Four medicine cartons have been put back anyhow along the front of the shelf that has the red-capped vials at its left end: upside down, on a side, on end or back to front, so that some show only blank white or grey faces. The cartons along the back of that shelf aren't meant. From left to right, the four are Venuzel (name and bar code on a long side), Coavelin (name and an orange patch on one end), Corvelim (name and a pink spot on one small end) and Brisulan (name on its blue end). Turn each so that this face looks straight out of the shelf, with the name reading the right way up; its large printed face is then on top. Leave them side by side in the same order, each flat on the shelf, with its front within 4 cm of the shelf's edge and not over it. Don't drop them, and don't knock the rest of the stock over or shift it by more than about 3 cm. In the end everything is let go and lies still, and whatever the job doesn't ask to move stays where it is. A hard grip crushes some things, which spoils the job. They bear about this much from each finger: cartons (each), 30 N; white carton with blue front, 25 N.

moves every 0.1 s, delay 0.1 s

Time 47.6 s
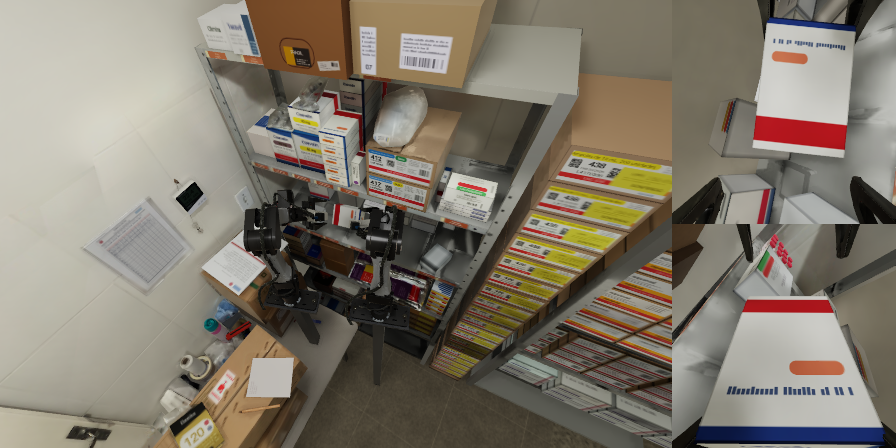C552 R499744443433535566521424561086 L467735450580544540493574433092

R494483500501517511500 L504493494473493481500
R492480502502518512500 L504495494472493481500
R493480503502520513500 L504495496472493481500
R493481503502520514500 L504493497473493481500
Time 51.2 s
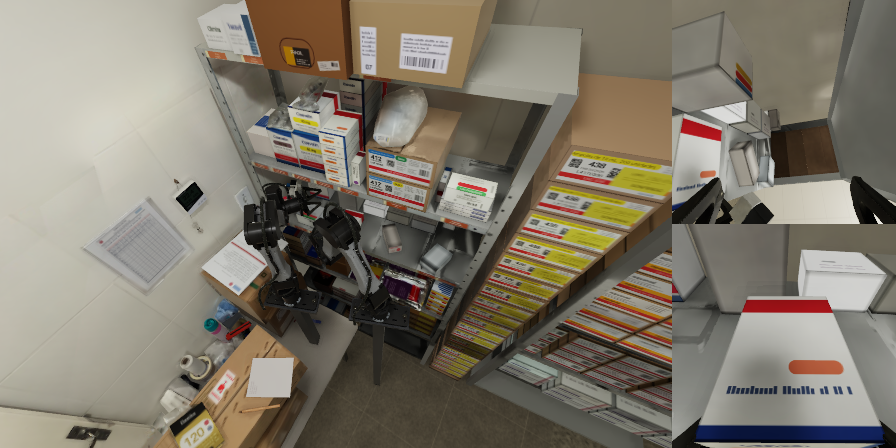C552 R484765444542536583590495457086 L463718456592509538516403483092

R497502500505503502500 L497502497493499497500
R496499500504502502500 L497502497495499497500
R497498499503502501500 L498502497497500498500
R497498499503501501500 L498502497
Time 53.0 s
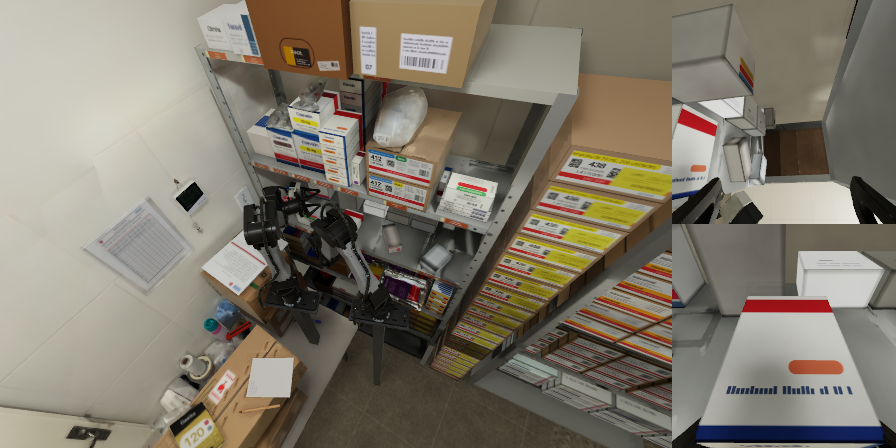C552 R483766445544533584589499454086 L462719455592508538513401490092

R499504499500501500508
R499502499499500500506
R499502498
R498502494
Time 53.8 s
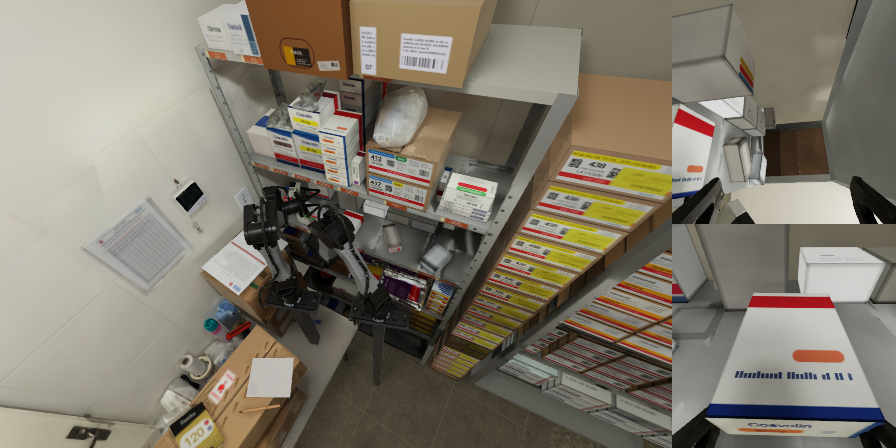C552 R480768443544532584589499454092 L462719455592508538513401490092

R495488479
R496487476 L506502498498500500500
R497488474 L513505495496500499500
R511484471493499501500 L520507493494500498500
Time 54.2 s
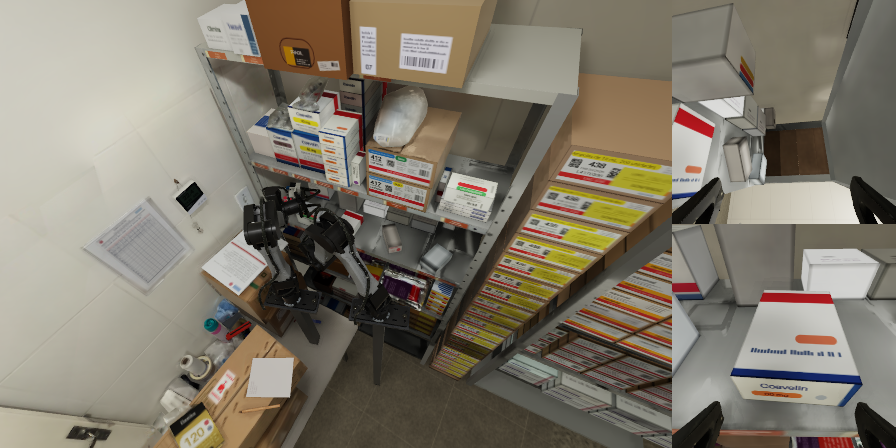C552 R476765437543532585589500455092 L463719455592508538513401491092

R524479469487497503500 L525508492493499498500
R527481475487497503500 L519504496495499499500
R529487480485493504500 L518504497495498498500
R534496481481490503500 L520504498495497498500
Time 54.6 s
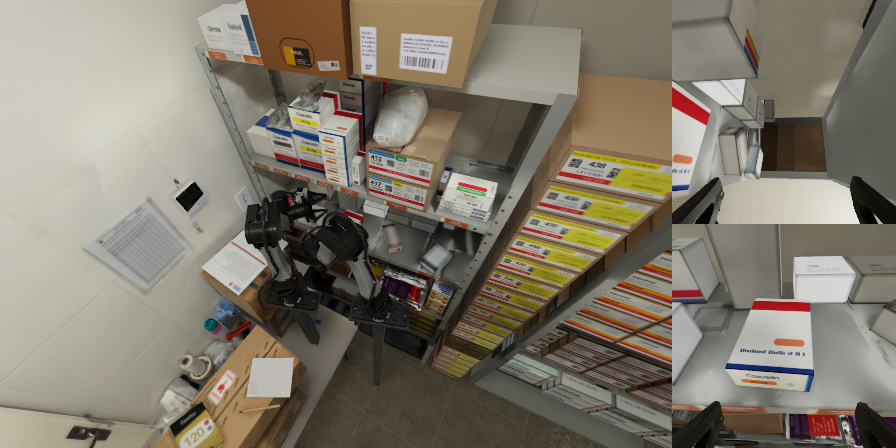C552 R479756430539538584590502457092 L469722451593509535511401497092

R533502481481489501500 L518505497495497498500
R528495485483487501500 L521506496494498498500
R527494485483484501500 L521505497494497498500
R524498484484485499500 L518505498495497498500
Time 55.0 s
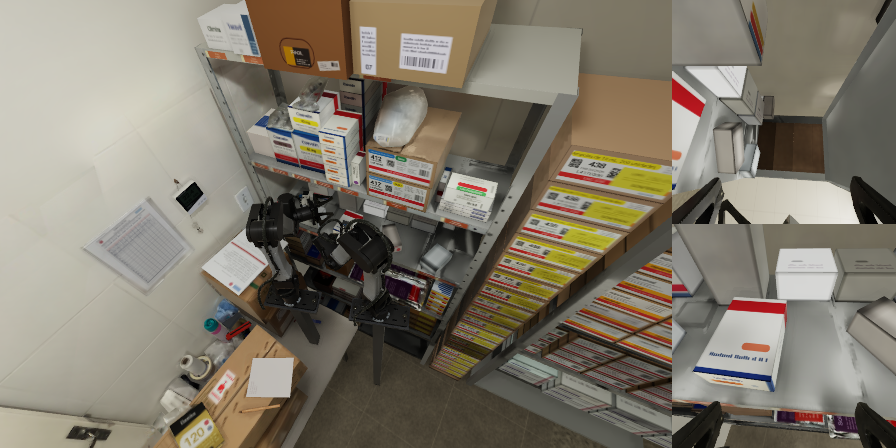C552 R491752426532549581592502462092 L475725448593510534509400503092

R526498484485484498500 L518505498494497498500
R526501484484482498500 L517504500495497498500
R529504482484483497500 L516504500495497498500
R530507480485482499500 L518505498495497497500
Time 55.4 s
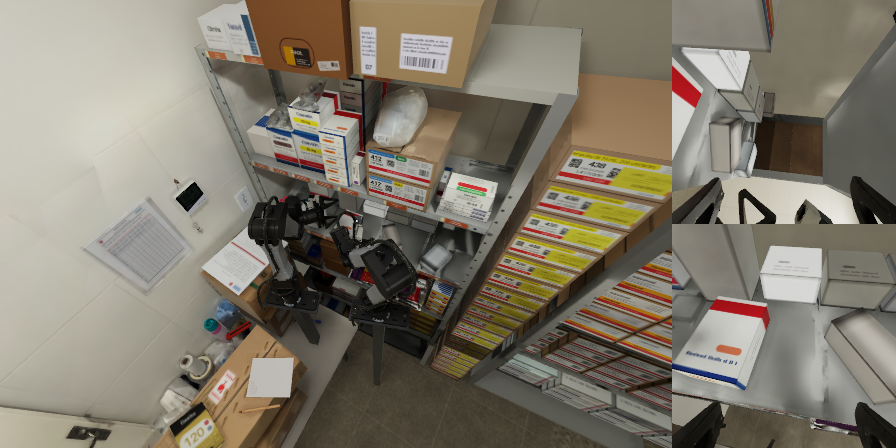C552 R502746423526555579595500469092 L481728446594511534508401509092

R527515478485480500500 L517505498495497497500
R520520478487481501500 L514503499496497498500
R516521479488479502500 L508498502498497498500
R513520480489477503500 L503496504500497499500
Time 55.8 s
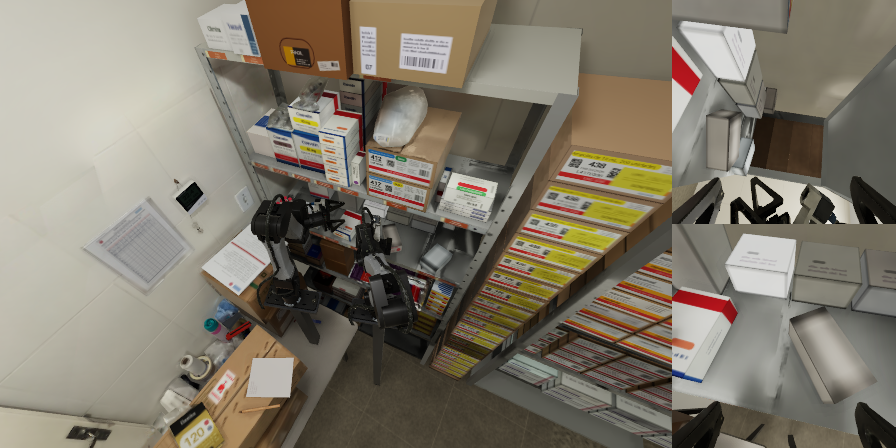C552 R516747419521562575597498475092 L486731444594511533506401515092

R520518480488476502500 L502497504
R517514482489473502500 L502498503
R501510487492474502500 L502498503
R497502494495474503500 L502498502
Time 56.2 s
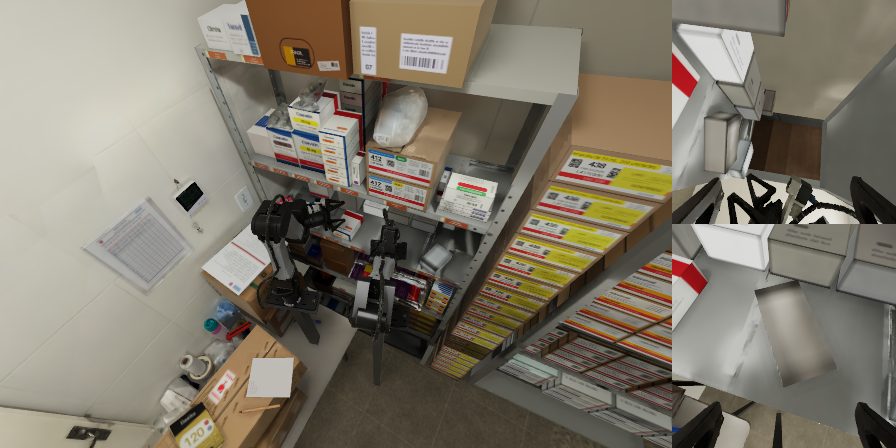C552 R529752413515571569599496483092 L486730445593511534506401515092

R497497498497476503500 L502498502
R506494499498480503500 L501498502
R501494500499482503500 L501498502
R496497502500483504500 L500498501
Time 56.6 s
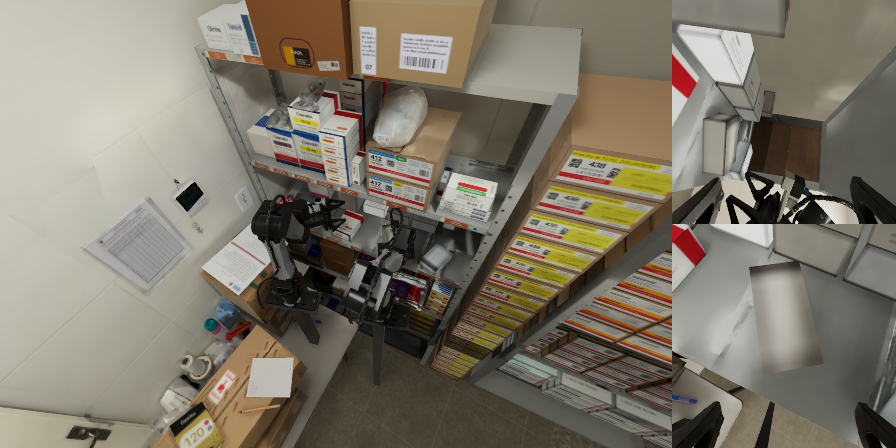C552 R534753411505577564600496498092 L487730445593511535506401515092

R493500503501486504500
R494501504502488505500
R496499505503490504500
R498497507504491504500
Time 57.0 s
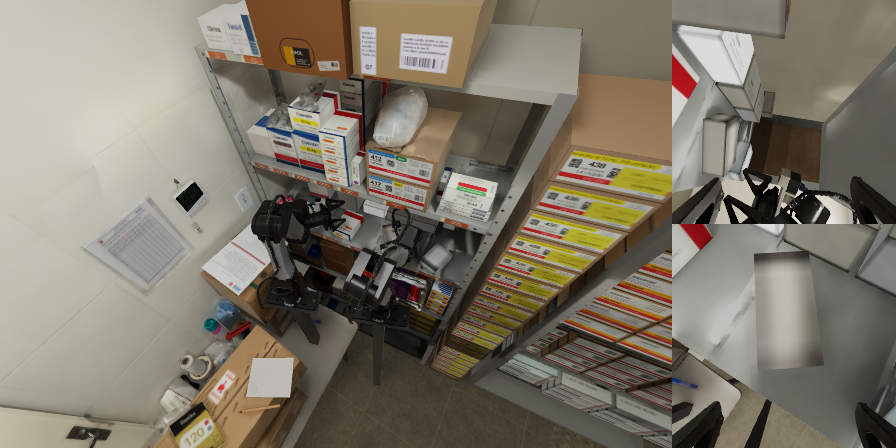C552 R535755411498579561600498507092 L487730445593511535505401516092

R499495509504492503500
R499495510505493503500
R497493508505494503500
R496492507506495503500
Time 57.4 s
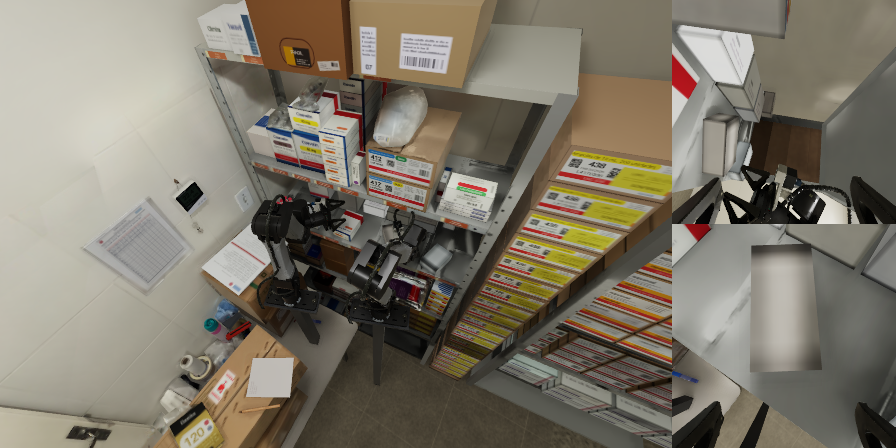C552 R536757412495580560599499510092 L487730445593511535505401516092

R495491506506495503500
R495491506505495503500
R495491505505496503500
R495492505505496503500
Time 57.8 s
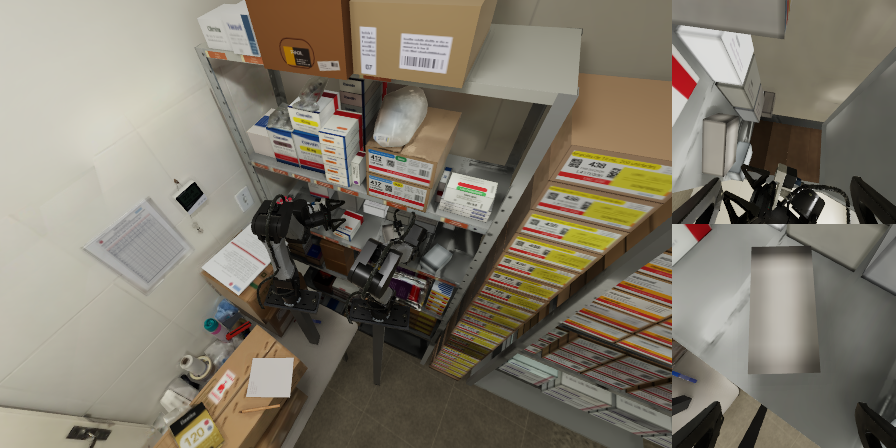C552 R537757412494580560599498512092 L487730445593511535505401516092

R494493503504497503500
R495495502503497503500
R496496501502498502500
R498497501
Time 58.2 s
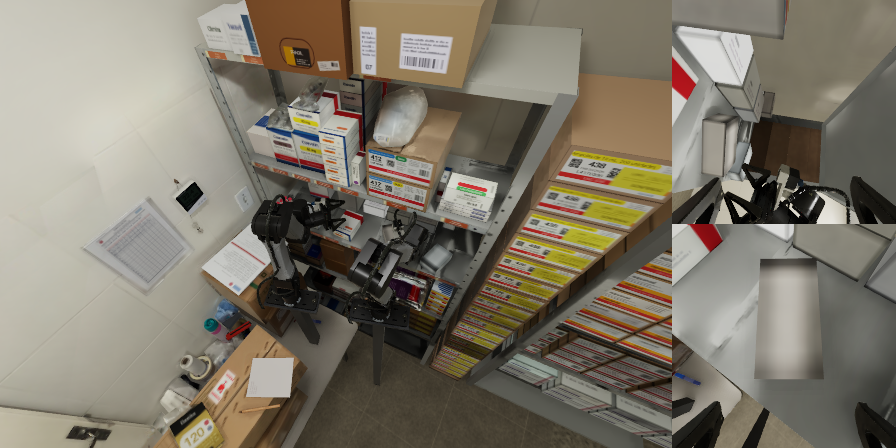C552 R536756413491577563599501514092 L487730445593511535505401515092

R499498500
hold
hold
R500501498
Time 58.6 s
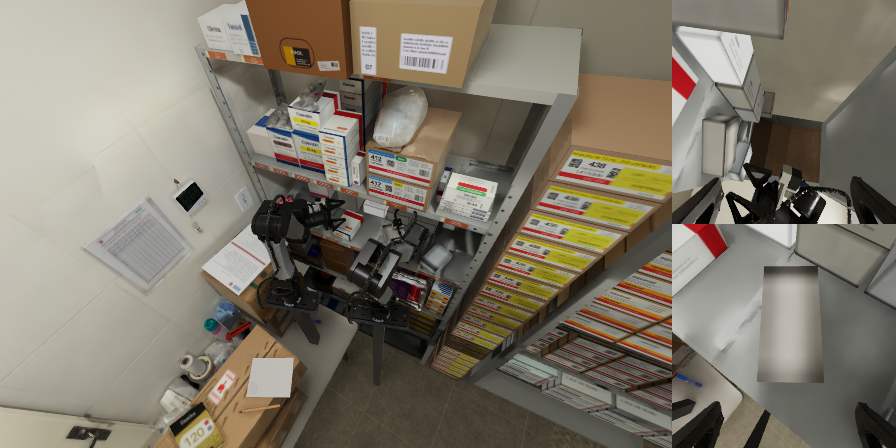C552 R535755414490577563599501515092 L487730445593511535505401515092

R500502499
hold
hold
R503503508502502498500
R506505516504503496500
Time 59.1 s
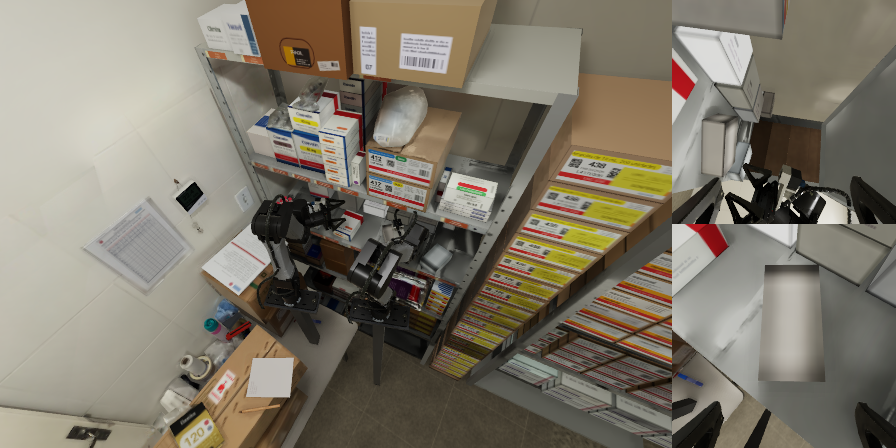C552 R535755413489577563599501515092 L487730445593510535505401515092

R506513522504503496500
R503521523502503498500
R499528519499503499495
R497531516498502500495
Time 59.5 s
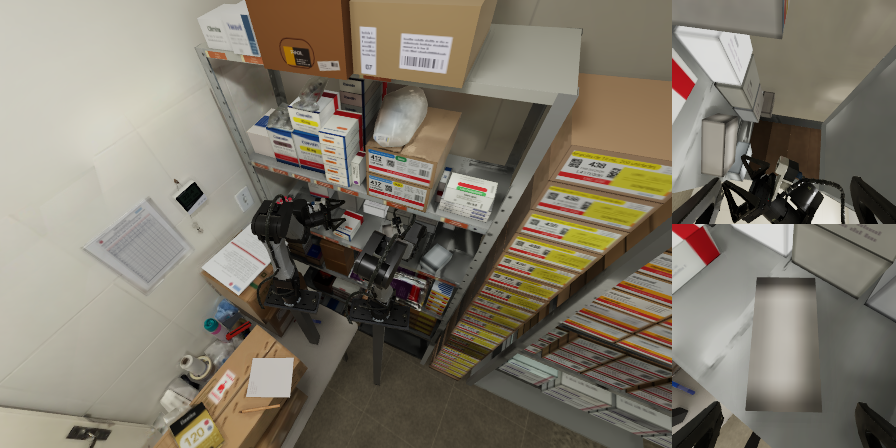C552 R536758419490575565599499515092 L487730445593510535505401515092

R498522511499502499493
R501513506500503499493
R503504504501503498493
R501504502500503499493
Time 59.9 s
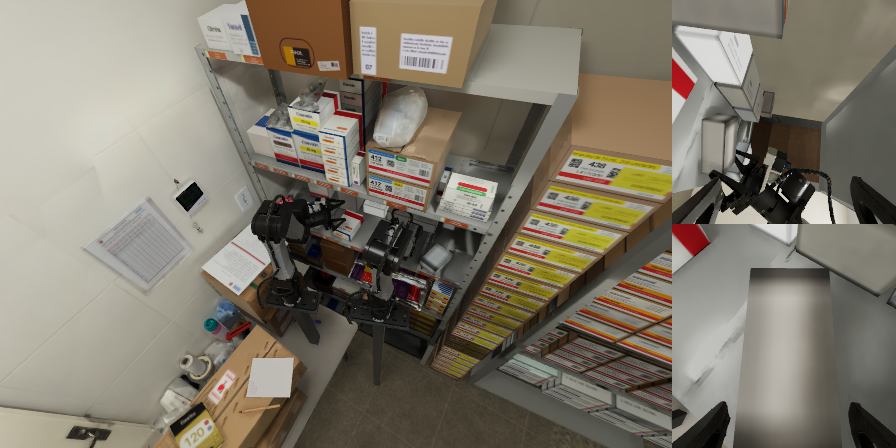C552 R535764423490576564599500516082 L487730445593510535505401515092

R500506500499502499493
R499507499499502499493
R499507498499502500493
R499506497499501500493
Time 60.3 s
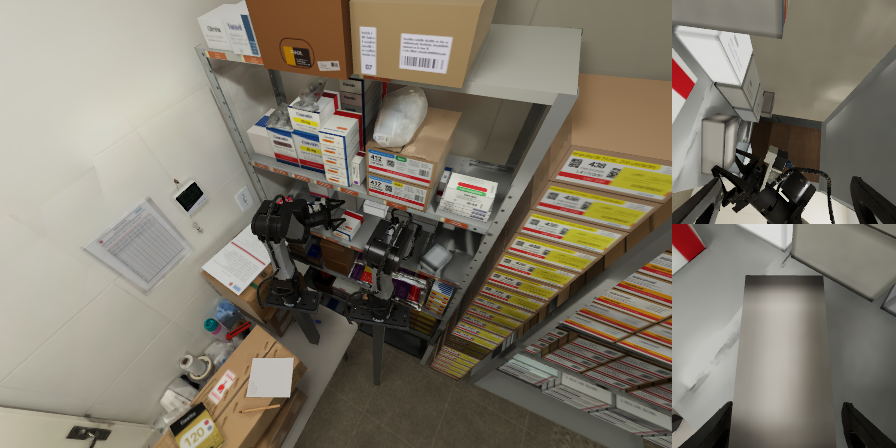C552 R535764423491576565599499514073 L487730445593510535505401515092

R500503498499501500493
R500501499500500500493
R499501499500500500493
R499500499500500500493
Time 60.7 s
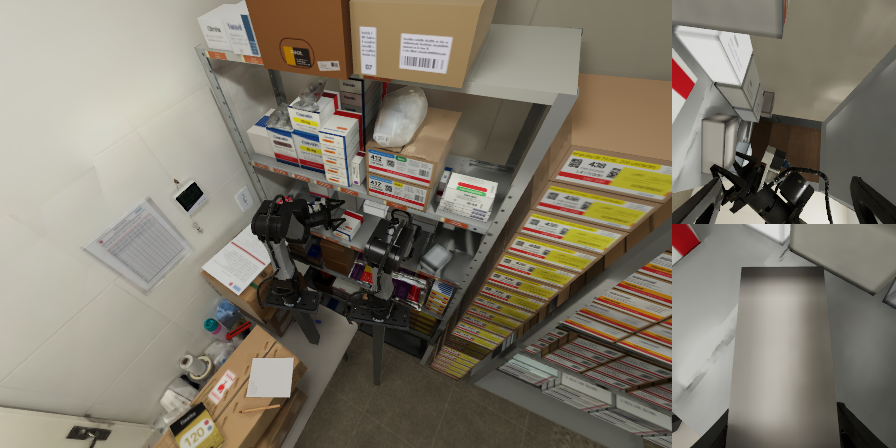C552 R535765423492576564599499513063 L487730445593510535505401515092

R499488500500500501493 L499500500
R499476501500500502493 L498500500
R493469502500501509494 L500501500
R488465505501502516495
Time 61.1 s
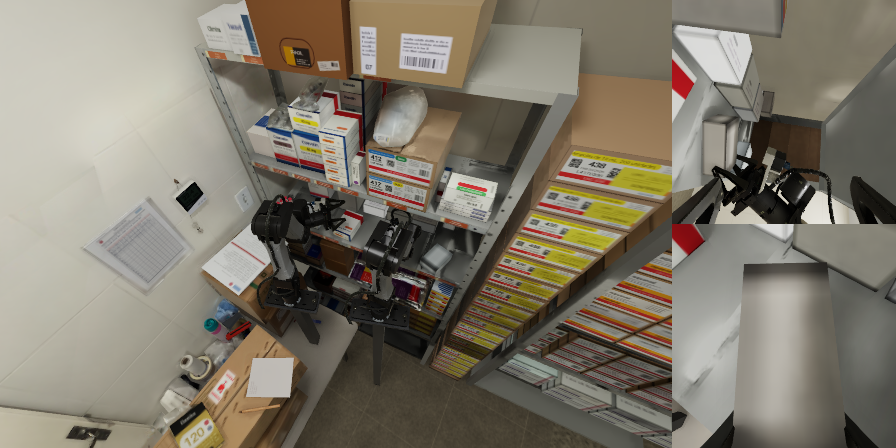C552 R535763422492577564599500513056 L487730445593510535505401515092

R481472505500503523495
R476480502499504528506
R474482503499504530500
R474480505500505531500
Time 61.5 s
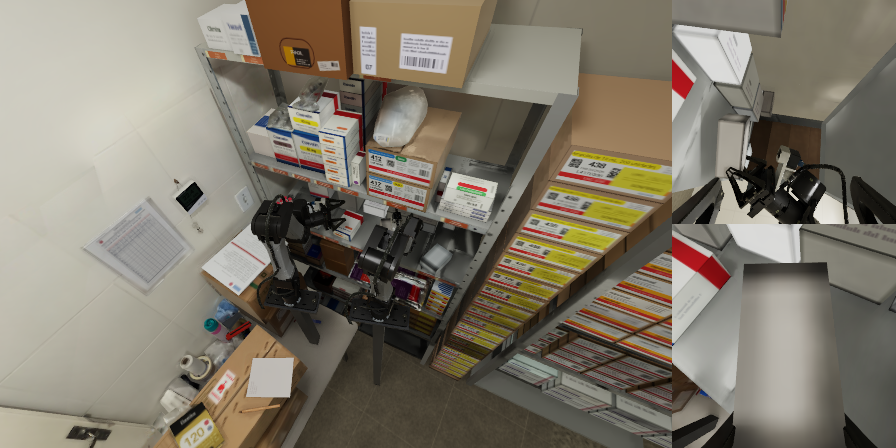C552 R530757424481575564598518508055 L487729445593510535505401515092

R475478509501505531500
R475478511501505531500
R474477513501505531500
R472476515501504531500
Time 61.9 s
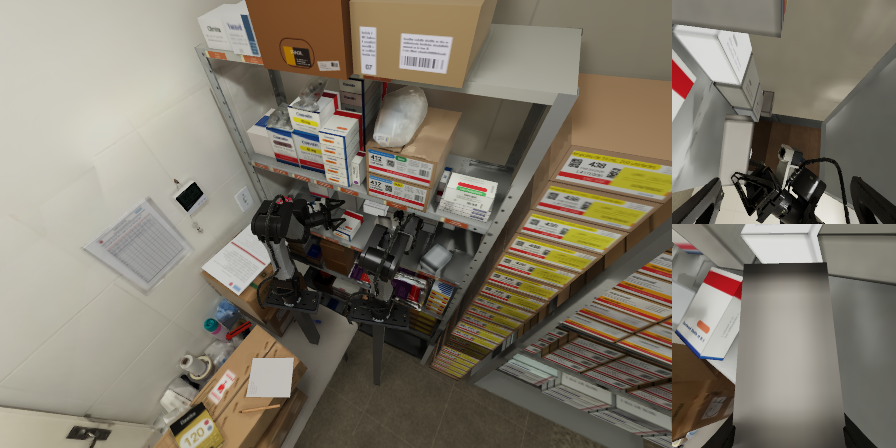C552 R524753425466569565590543501055 L487729445593510535505401515092

R471473517502504530500
R472470520503504530500
R474467520504504530500
R475466519504504530500
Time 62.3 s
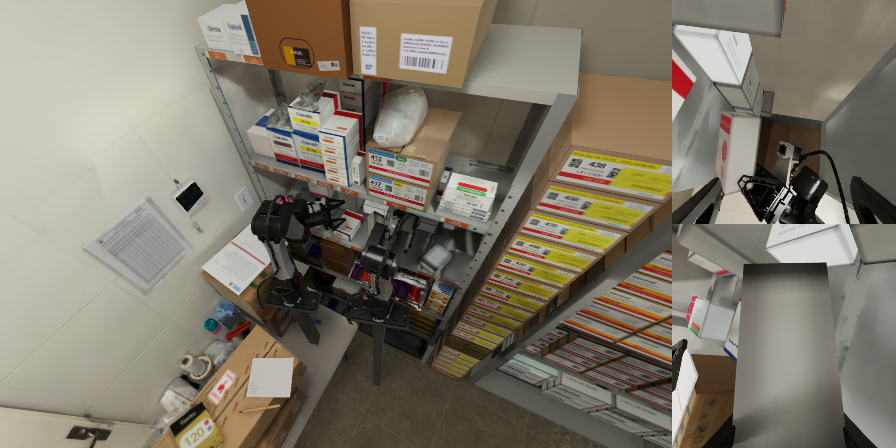C552 R516749428453559566575566494055 L487729445593510535505401515092

R476467516504504530500
R475468513503503530500
R476469511502503530500
R478468512502503530500
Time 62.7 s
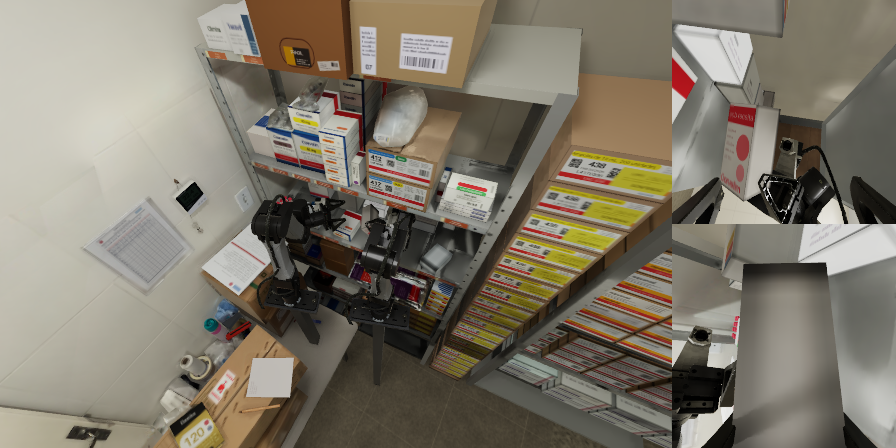C552 R509742432444544570553584490055 L487730445593510535505401515092

R481469514502503529500
R483470515502503528500
R488474513503502521500
R490474511504501518500
